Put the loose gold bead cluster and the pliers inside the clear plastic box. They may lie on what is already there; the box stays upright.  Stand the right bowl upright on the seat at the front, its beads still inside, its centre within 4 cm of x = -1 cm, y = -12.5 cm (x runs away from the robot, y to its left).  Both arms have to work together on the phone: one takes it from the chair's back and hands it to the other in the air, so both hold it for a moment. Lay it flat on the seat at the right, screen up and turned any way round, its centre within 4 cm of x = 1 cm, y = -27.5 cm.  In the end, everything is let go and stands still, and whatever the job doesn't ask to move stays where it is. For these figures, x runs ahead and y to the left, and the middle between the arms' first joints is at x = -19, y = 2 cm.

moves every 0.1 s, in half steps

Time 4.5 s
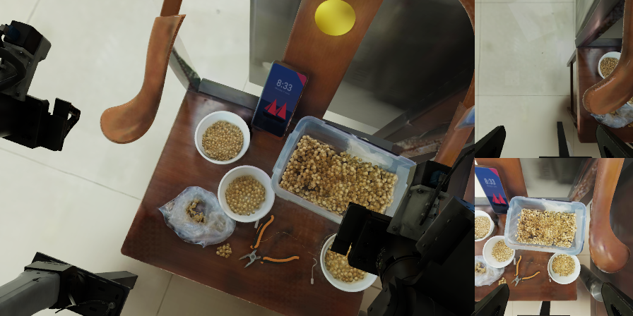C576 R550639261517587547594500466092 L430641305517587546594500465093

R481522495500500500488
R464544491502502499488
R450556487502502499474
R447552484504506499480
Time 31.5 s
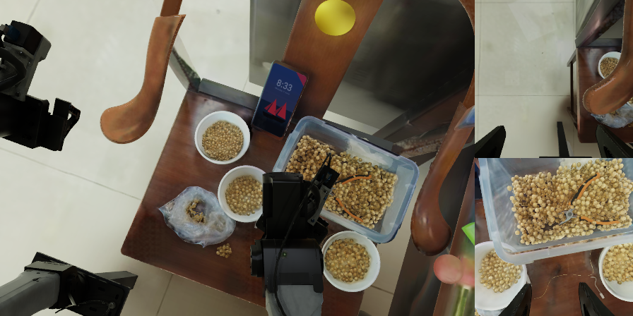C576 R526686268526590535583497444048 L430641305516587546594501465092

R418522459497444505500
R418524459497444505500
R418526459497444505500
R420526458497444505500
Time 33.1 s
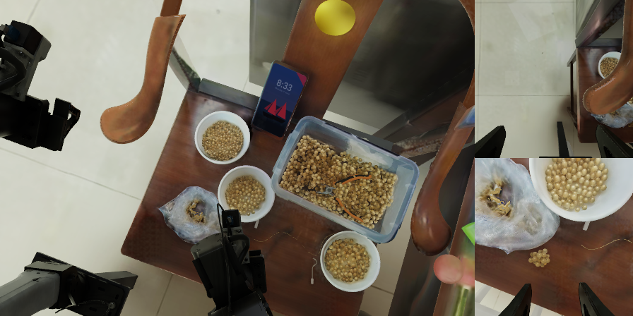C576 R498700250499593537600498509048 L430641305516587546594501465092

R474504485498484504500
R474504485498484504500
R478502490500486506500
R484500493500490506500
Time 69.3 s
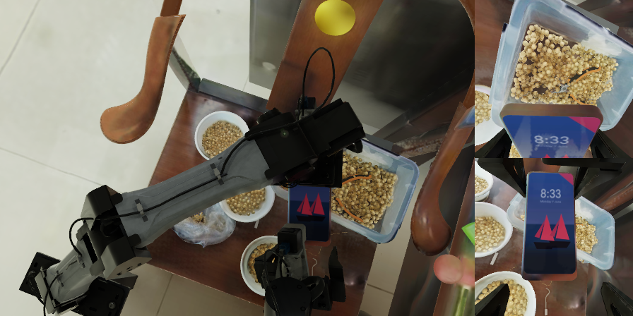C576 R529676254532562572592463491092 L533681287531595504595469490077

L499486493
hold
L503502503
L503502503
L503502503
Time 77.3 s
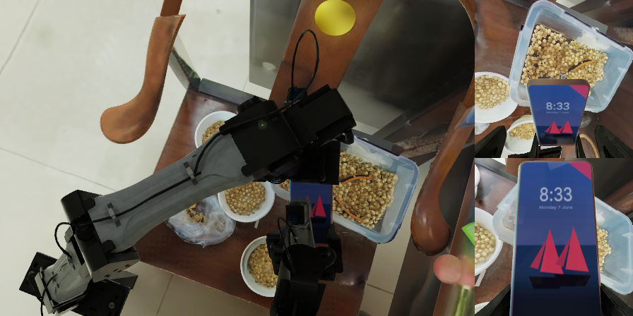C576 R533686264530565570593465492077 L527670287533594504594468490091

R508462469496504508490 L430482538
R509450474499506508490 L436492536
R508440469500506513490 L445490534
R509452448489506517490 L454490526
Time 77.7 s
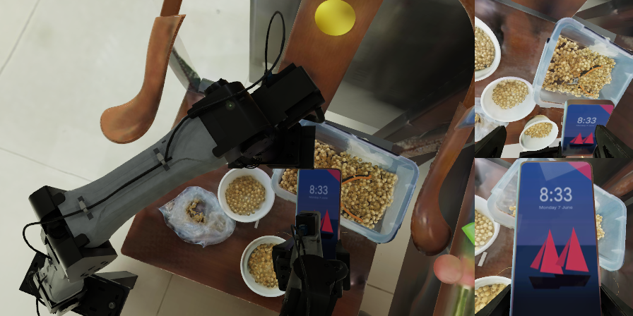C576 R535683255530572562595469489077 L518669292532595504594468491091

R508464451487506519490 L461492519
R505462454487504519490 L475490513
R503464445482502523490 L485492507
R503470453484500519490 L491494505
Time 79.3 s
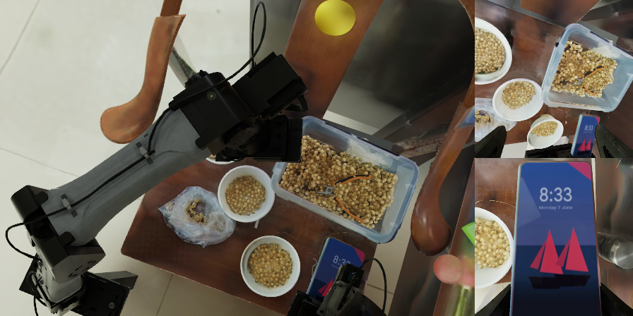C576 R538693227519594527590495456077 L514668294533594503594468490091

R514572483504518505490
R521566485508510501490
R515566487507500502490
R498546494504492507490
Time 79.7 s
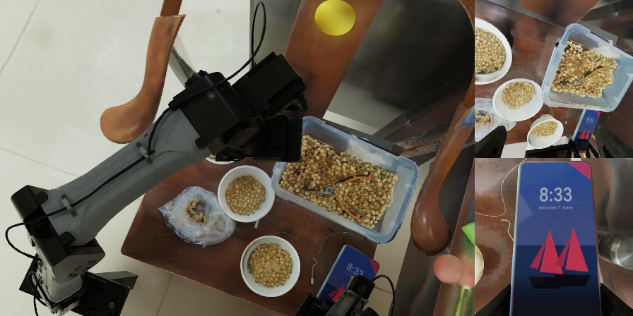C576 R544702225526592529584493446077 L514668294533594503594467490091

R497536503506488508490
R501532507509490508490
R501536507508492509490
R492536506507490512490
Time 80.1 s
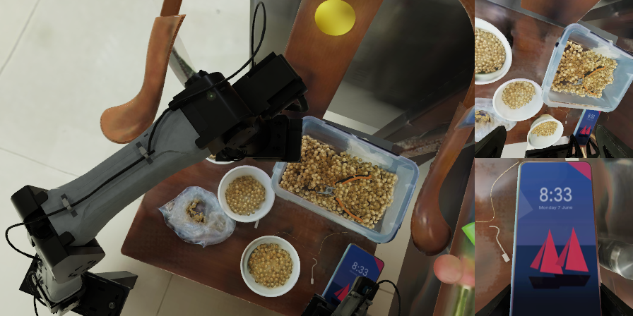C576 R547705225527590534584494447077 L514668294533594503594467490091

R488528505506492510490
R484526506505492512490
R483526504505492509490
R481530503503494510490
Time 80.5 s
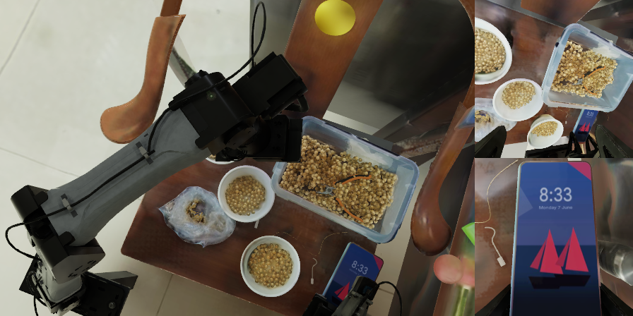C576 R548708225526590535586495448077 L514668294533594503594467490091

R480530501503496510490
R481526503504496507490
R483520501502496509490
R483516501502496509490
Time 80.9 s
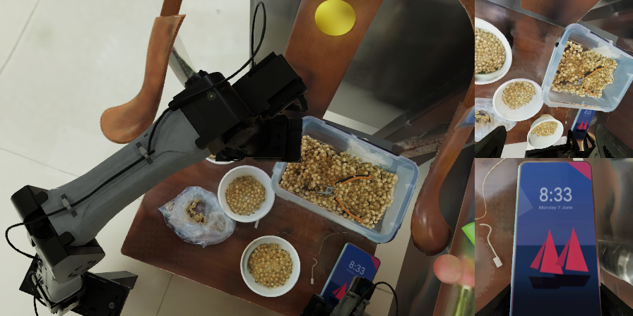C576 R547710225526590536586496449077 L514668294533594503594467490091

R484514503502496509490
R484512503502498509490
R484512503502498509490
R483512501502498509490
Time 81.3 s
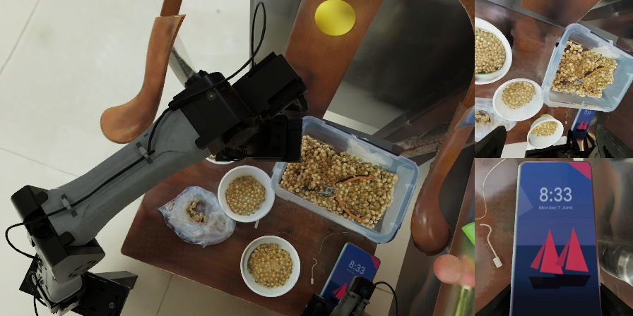C576 R547710226526590536586496449077 L514668294533594503594468490091

R484512503502498509517
R486510502502498509517
R489508499501498507511
R495506497
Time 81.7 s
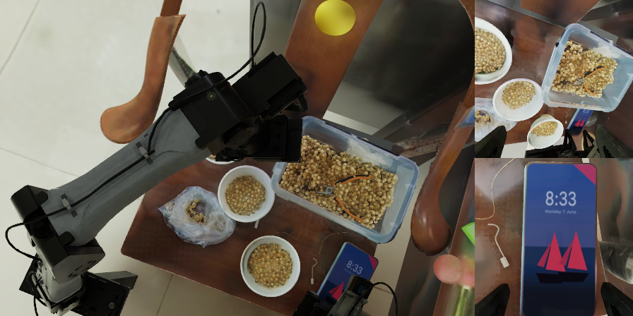C576 R546711226523589539587499450092 L514668294533594503594468490091

R496506495
R498504494
R499502496
hold
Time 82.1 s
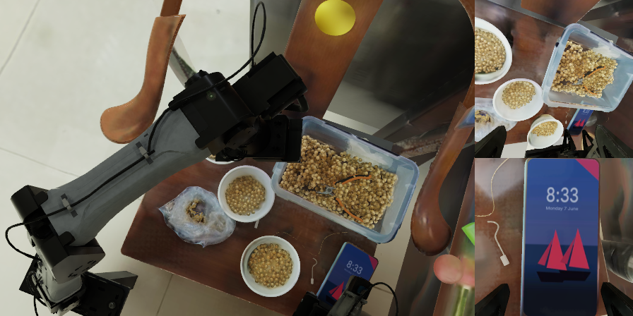C576 R546712226522590538587500450092 L514668294533594503594468490091

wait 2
R507474502500500494500
R514448507502502490500
R510410528505502488500
R505382546507502486500
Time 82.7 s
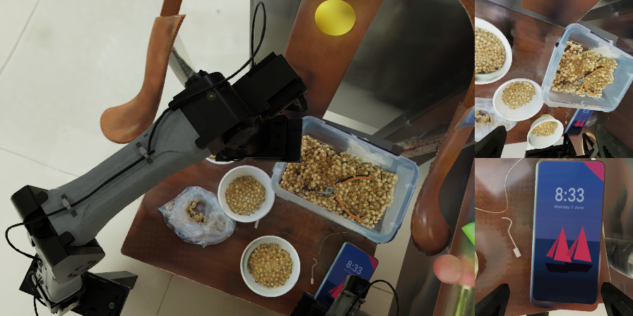C576 R543706227519591537588501453092 L514668294533594503594468490091

R502402543507506489500
R506436529505514491500
R506464516502516496500
R506468513502514496500
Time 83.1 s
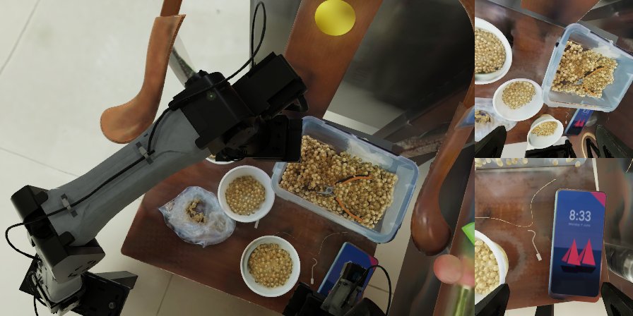C576 R541699232519590538589501454092 L514668294533594503594468490091

R509466516502512496500
R507466518502510496500
R507468515502508496500
R510470512502508493500
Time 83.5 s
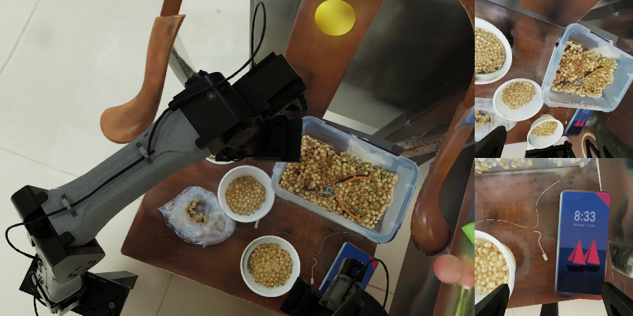C576 R539698233518591537588502452092 L514668294533594503594468490091

R513472510504508492500
R513474510504506492500
R515474508505506491500
R513474510506504492500
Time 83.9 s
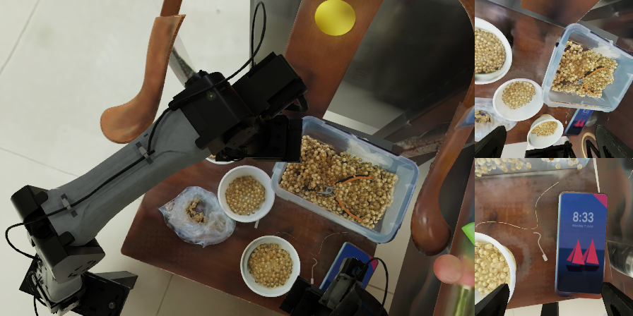C576 R540696233519591536587501451092 L514668294533594503594468490091

R512478508505504493500
R508486506503502495500
R505492503
R501496502
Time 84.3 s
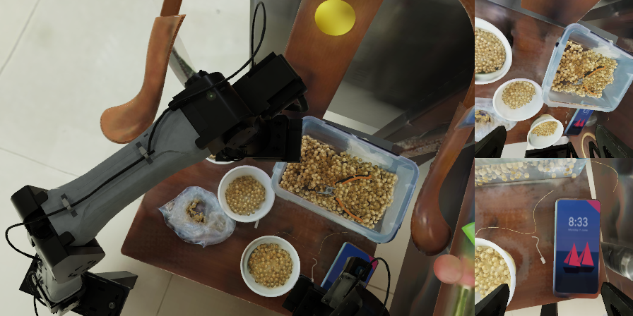C576 R541695234522590537587500450092 L514668294533594503594468490091

R501496502
hold
hold
hold
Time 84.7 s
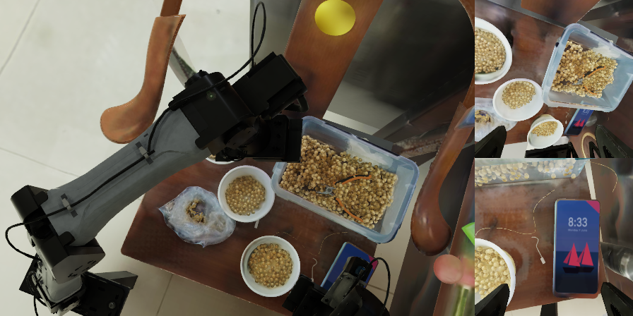C576 R541694234522590537586500450092 L514668294533594503594468490091

hold
hold
hold
hold
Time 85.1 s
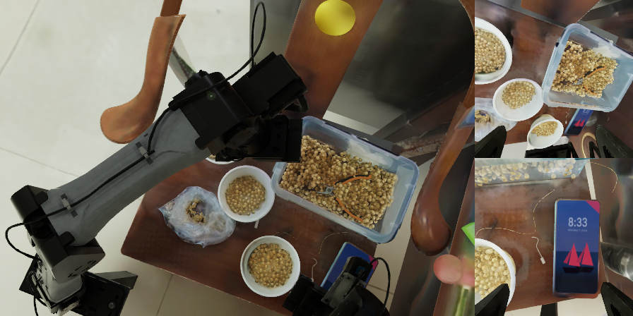C576 R541694234522590537586499450092 L514668294533594503594468490091

hold
hold
hold
hold
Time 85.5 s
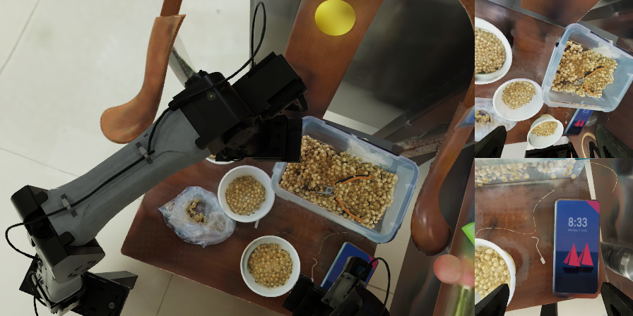C576 R541694234522590537586499450092 L514668294533594503594468490091

done
